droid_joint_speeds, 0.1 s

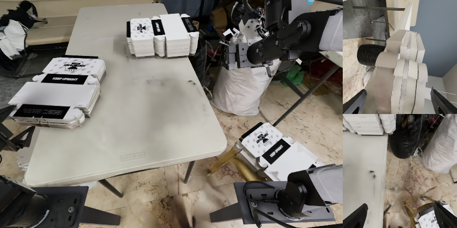R joints 10 82 57 -21 0 0, 391 -241 155, 68 12 -72, 18 -98 0, 91. L joints 63 121 13 78 71 -66, 257 464 31, 97 -17 -17, 18 3 98, 91. Camera -44 -9 460, 59 -3 -81, -3 -100 2

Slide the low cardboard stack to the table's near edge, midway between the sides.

[0.00, 0.00, 0.00, 0.00, 0.00, 0.00, 0.00, 0.49, 0.04, -0.24, 0.26, 0.02, 0.00, 0.00]
